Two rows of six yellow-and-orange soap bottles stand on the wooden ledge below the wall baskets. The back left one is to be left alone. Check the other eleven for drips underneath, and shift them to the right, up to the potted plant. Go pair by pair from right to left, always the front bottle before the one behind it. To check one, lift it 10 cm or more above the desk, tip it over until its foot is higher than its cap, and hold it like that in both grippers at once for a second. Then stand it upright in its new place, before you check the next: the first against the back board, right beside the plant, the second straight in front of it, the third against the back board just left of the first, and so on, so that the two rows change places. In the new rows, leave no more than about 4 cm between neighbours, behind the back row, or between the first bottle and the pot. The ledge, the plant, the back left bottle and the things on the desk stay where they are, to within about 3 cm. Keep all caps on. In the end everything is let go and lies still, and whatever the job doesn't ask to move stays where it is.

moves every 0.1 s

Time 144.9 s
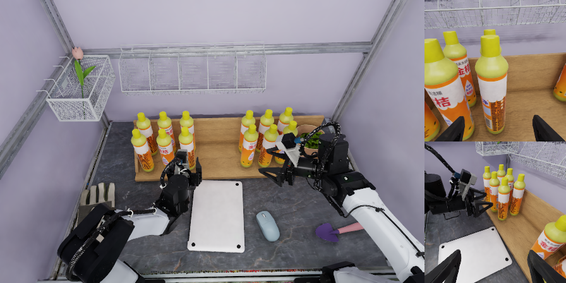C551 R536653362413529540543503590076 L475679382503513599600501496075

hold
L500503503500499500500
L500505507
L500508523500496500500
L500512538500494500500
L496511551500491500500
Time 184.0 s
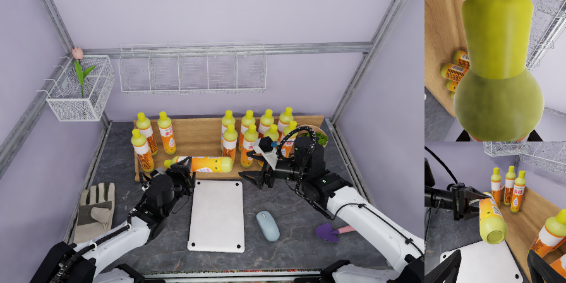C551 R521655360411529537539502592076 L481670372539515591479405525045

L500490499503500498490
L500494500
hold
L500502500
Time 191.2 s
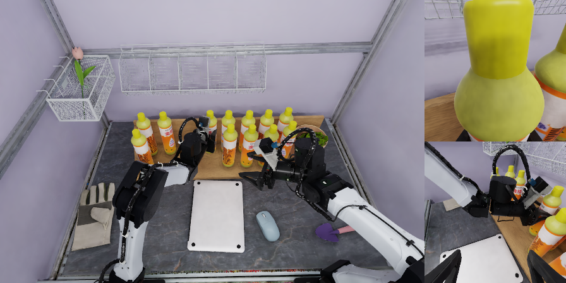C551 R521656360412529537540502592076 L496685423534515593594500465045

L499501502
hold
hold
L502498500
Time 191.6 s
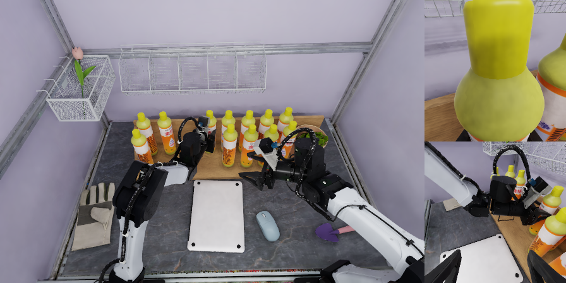C551 R521656360412529537540502592076 L496685424534515593594501465045

hold
hold
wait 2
L501504500
L501506500
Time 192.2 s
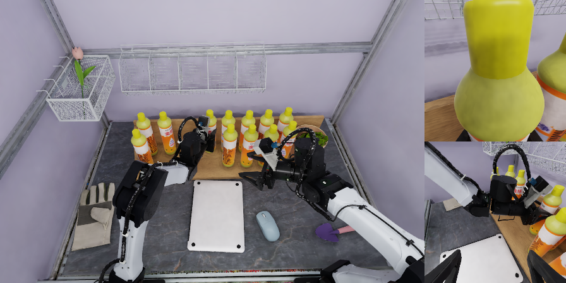C551 R521656360412529537540502592076 L496684424535515593594501465045

L500512500
L500515500
L500512499500500499522
L500512498499500500522
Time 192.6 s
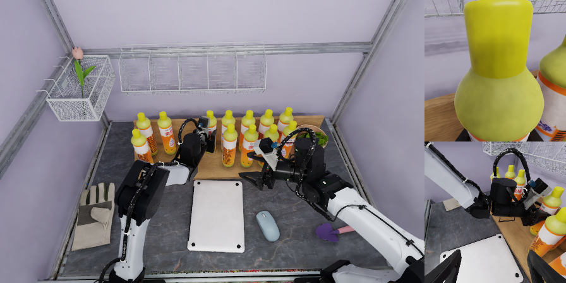C551 R521656360412529537540502592076 L496686424535513593594501465046

L500512498498500500520
L499528496492501503500
L498542492487501505500
L497549489485500506500
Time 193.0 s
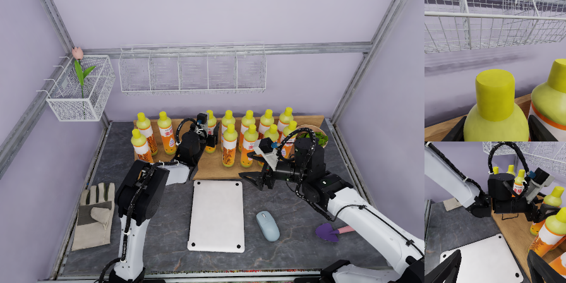C551 R521656360412529537540502592076 L497676425535500594594500465066

L490549474485500506500
L484548459485500506500
L473541454486496506500
L467522458490493504500
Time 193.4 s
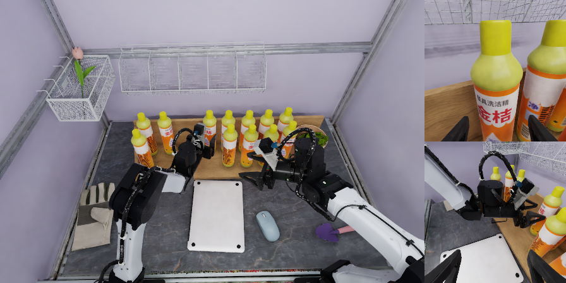C551 R521656360412529537539502592076 L493684415535507593594500465066

L449510468492484503507
L432511475492476502507
L416516479490468502500
L409521480488465502500
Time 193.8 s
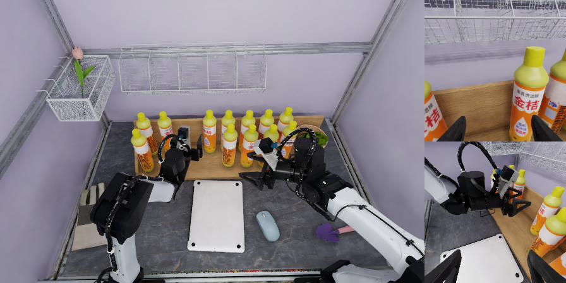C551 R521656360412529537539502592076 L475677409516502599599499484072

L421526481487469502500
L434528481487473502500
L457533485486482503500
L474538487485489503500
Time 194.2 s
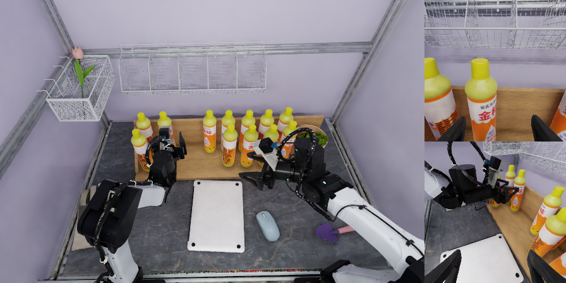C551 R521656360412529537539502592076 L458673406493501600600497507072

L485539489485494503500
L489539489485496503500
L491539489485496503500
L491539489485497503500
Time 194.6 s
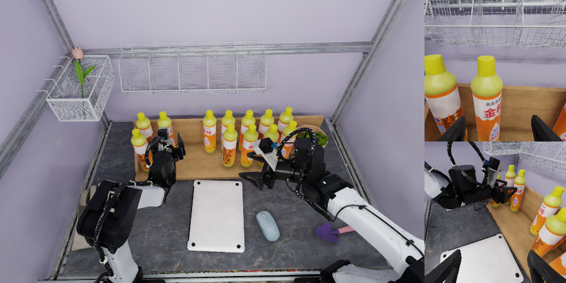C551 R521656360412529537539502592076 L457675405490502600599497510072

L493535492486497503500
L496528495488499503500
L498521497491499503500
L499516498493500502500
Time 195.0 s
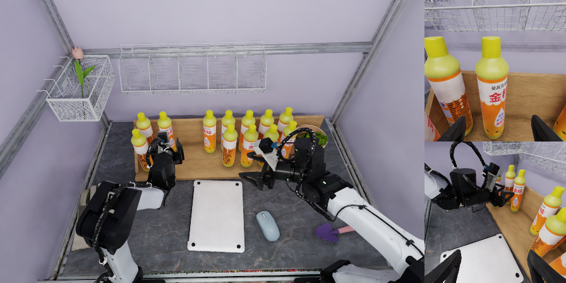C551 R521656360412529537539502592076 L455680404488510599599499512072

L500512498495500502500
L500507499497500501500
L500503500
hold
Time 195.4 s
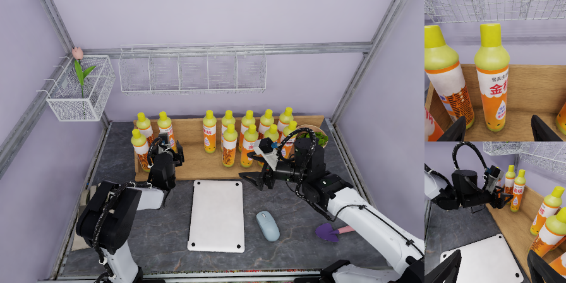C551 R521656360412529537539502592076 L455683403488514598599501512072

hold
L501498500
L500498500
L500498500
L501498500
L501498500
L500498500
L500498500
L501498500
L501498500
L501498501
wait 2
L500498504
L498498508
L496498524501498500500
L492498540501497500500
L490503552499495501500
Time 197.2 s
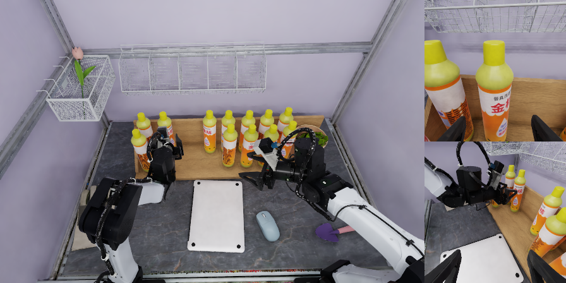C551 R521656360412529537539502592076 L453678411485509599599499515072

L489514554496495501500
L493520541494497502500
L495522528493498502500
L498522514493499502500
